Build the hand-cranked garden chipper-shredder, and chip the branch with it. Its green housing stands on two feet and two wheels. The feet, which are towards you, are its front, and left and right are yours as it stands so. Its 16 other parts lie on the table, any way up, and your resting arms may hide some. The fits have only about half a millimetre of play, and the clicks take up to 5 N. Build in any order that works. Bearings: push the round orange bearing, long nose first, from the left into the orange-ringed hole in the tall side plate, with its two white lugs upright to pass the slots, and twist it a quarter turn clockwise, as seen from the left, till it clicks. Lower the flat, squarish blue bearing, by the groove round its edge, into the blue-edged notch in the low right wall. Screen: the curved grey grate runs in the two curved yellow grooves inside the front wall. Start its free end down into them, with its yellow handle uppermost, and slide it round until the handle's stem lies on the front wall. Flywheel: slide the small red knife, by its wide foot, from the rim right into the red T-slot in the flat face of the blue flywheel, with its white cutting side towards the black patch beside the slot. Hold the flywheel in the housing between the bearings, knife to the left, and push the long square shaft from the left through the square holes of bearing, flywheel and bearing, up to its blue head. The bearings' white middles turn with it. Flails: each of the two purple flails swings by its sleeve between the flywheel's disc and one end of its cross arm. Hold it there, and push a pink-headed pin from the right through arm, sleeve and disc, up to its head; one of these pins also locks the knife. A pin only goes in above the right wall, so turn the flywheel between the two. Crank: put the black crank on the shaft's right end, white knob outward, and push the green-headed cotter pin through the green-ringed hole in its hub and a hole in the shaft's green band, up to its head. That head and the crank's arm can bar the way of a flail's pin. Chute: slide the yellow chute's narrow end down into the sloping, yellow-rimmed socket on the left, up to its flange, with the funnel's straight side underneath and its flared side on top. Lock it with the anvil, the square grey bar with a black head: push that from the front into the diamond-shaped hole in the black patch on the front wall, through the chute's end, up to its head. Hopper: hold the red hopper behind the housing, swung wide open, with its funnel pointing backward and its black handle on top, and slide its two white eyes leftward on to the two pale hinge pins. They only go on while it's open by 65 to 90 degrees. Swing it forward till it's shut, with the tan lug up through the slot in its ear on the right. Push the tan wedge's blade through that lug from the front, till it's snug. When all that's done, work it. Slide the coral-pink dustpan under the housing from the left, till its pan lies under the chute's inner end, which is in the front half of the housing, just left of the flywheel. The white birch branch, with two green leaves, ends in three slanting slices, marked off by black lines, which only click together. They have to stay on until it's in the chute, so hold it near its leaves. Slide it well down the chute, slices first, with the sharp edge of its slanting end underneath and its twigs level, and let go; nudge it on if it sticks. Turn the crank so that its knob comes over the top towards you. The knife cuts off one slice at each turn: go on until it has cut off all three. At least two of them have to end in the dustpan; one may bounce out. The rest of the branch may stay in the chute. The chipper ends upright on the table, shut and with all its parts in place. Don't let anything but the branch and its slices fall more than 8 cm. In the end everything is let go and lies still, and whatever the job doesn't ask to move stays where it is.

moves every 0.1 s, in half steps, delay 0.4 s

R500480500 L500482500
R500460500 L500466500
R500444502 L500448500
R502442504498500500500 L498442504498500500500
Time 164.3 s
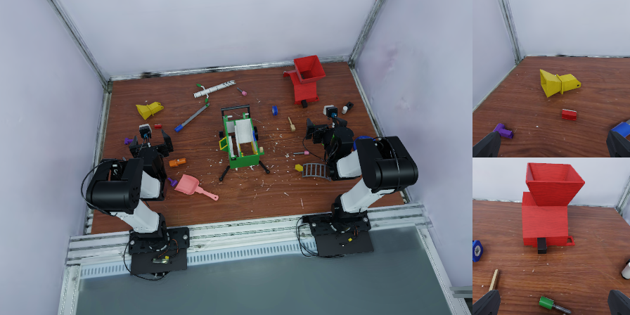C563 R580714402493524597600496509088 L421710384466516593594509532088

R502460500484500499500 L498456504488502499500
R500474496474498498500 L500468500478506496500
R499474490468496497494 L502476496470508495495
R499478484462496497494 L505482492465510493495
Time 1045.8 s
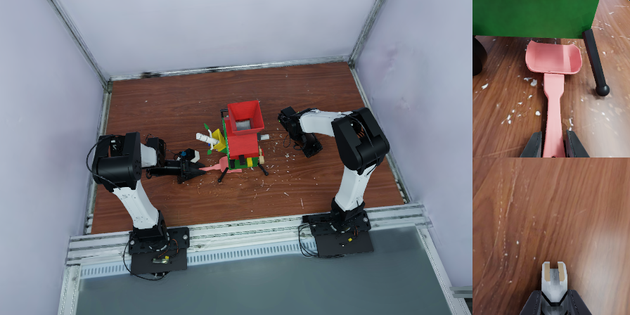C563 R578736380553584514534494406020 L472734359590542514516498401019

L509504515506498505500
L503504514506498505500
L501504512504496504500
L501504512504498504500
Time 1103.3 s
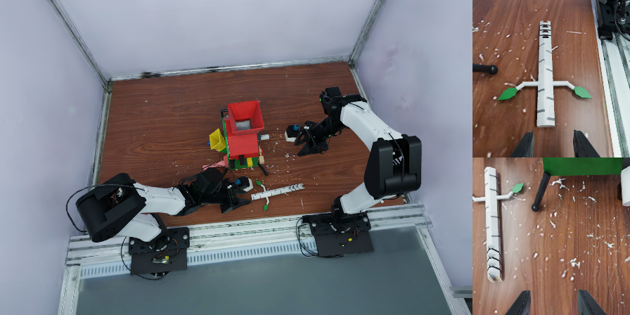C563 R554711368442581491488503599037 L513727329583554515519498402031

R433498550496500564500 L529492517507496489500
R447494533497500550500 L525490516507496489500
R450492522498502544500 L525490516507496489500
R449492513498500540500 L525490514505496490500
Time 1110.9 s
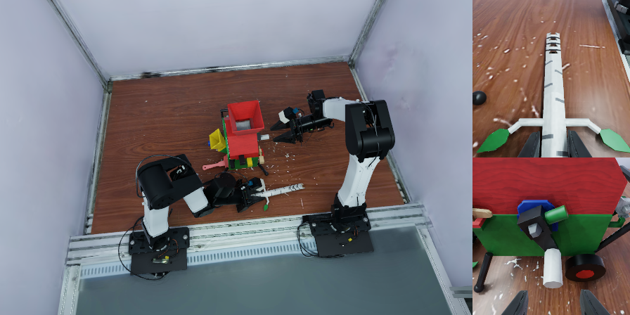C563 R533714383407534488487501599041 L525735333587545520522501402021

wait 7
L498502500498500502495
L498502500498500502495
L498504498498500502495
L498502500498500502509
L498504500
L500494500
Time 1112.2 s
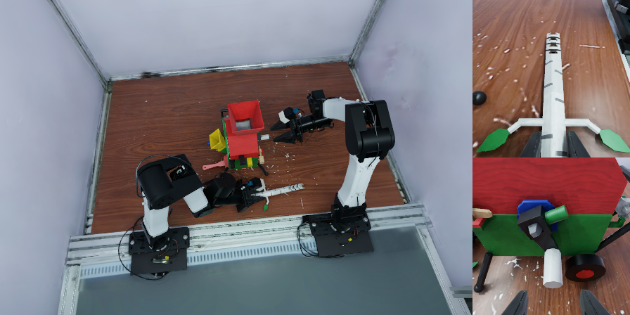C563 R533714383407534488487501599041 L525735333587545520522501402020

L502482498
L502472498
L504464500
L512456505505500494500
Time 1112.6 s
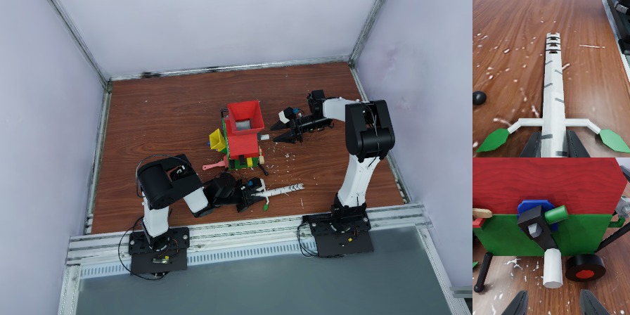C563 R533714383407534488487501599041 L525735333587545520522501402020

L517446508507500491500
L525436512507500489500
L531426513509500485500
L537418515512500481500
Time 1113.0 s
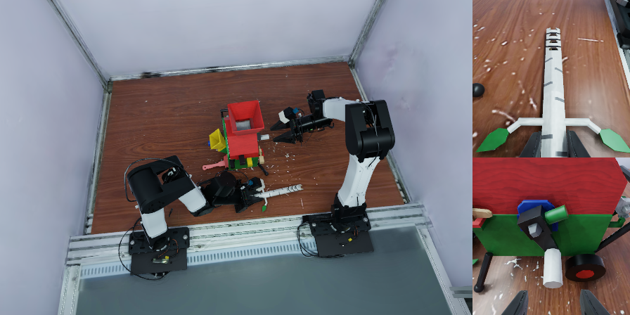C563 R533714383407534488487501599041 L522735332584551518522499402020

L541414518514500479500
L544406520514500477500
L546402522514500475500
L550396523514500473500
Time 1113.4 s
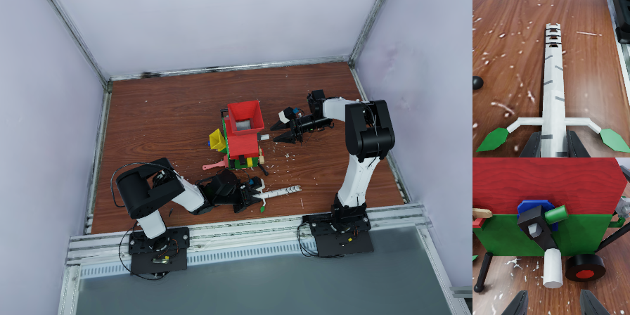C563 R533714383407534488487501599041 L521734331581556517522497403020

L552396523517500471500
L548402522517500471500
L544410522517500469500
L542416522517498469500
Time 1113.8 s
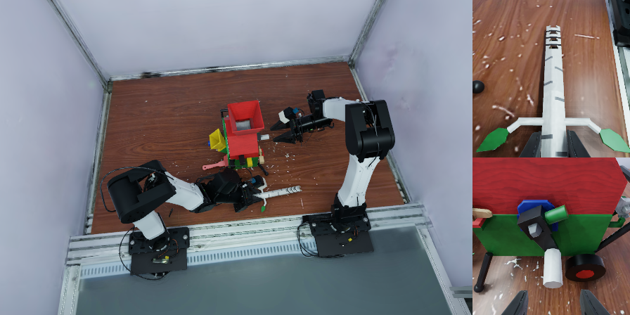C563 R533714383407534488487501599041 L522731331580558516522497403020

L542416522517498469500
L542416522517500469500
L542416522517500469500
L540420522515500469500
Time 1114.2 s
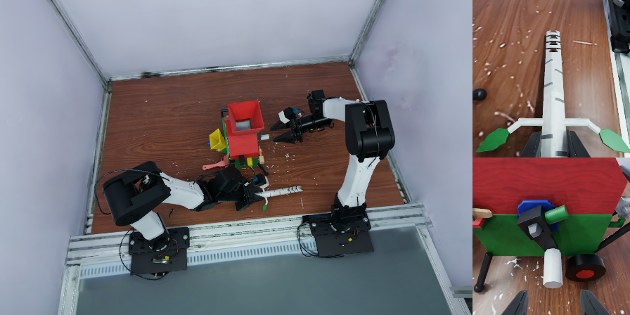C563 R533714383407534488487501599041 L523729331579559516522497402020

L533434517512500473500
L525450512510500479500
L517464510507500485500
L513474507507500489500
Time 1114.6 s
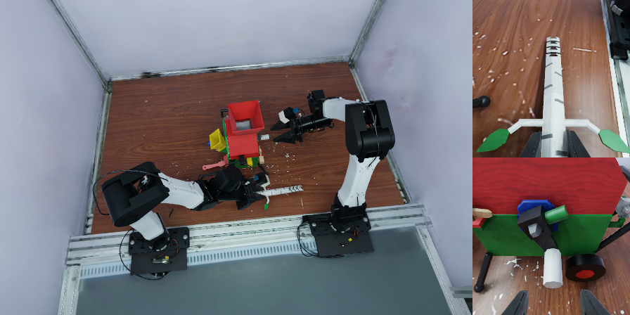C563 R533714383407534488487501599041 L525725332582555518522498402020

L508482503505500492500
L504490500
hold
hold
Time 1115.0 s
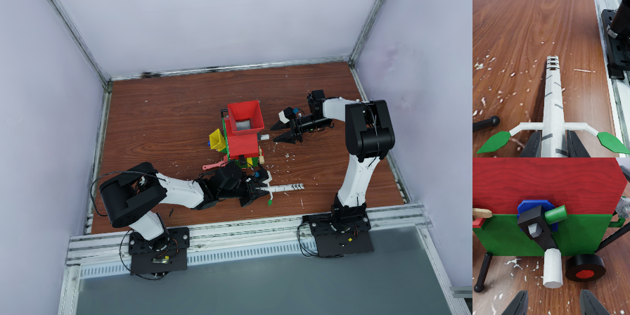C563 R533714383407534488487501599041 L528720334585548520522500403020

L498506500
L498506500
L498506500
L498506500
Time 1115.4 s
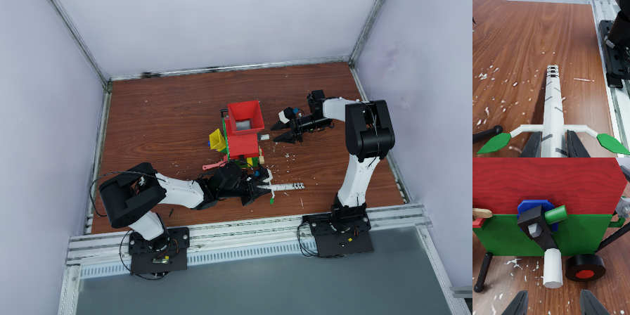C563 R533714383407534488487501599041 L529718334587546520522501403020

L498506500
L498506500
L498506500
L498506500
L498506500500500502490
L498506500
L498506500
L498506500
L498506500
L498506500
L498506500
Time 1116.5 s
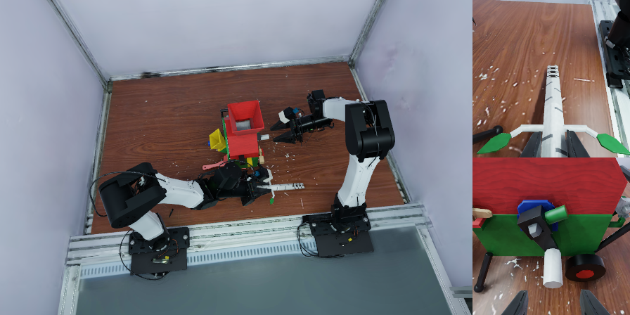C563 R533714383407534488487501599041 L529718334587546520522501403019

L494490497
L490476497498500500490
L487462493496502498490
L487450491496502496490
L482432482495506491490
L476418478491508489490
L466402473489510489490
L458398472487510491490
L450400471486508497490
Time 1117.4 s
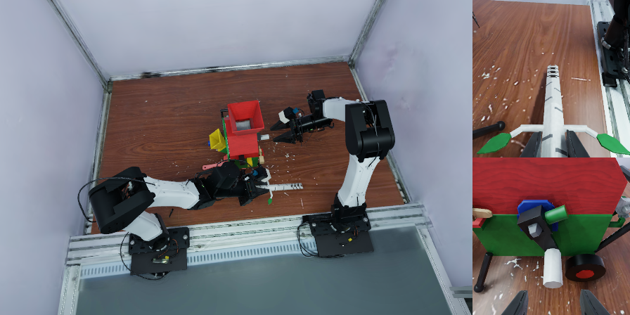C563 R533714383407534488487501599041 L526713332586546520522500402019

L442410473484508503490
L436420476485504509490
L430426478485504513490
L426432479489502515490
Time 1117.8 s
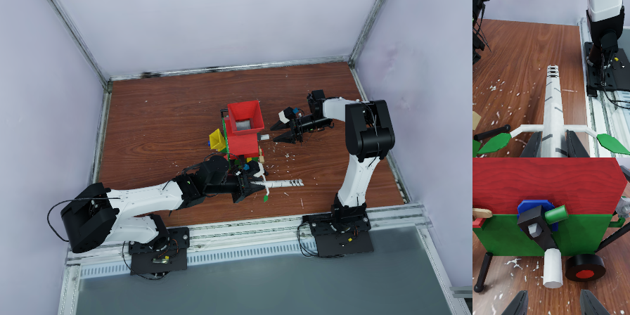C563 R533714383407534488487501599041 L521696330590540517520497402019

L421432483490500517490
L419436487494498520490
L415438490496496522490
L419448491498496522490
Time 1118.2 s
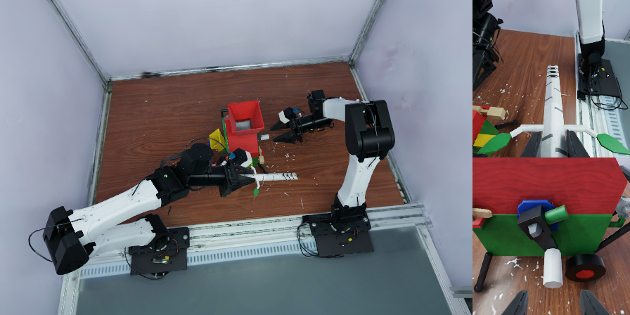C563 R533714383407534488487501599041 L511680329589542517522494403019

L423458489500498522490
L431468488500498522490
L437474488500498520490
L445478491500498518490
